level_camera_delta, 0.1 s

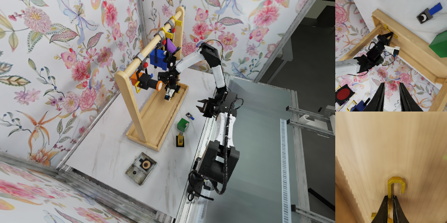R 32 857 737, 2 100 0, -91 1 41, 9. L 174 659 496, -53 51 68, -28 65 -71, 27. Camera 883, -1 83 56, 100 1 0

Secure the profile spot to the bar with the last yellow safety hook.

R500497500500500500491 L500500500500500500499
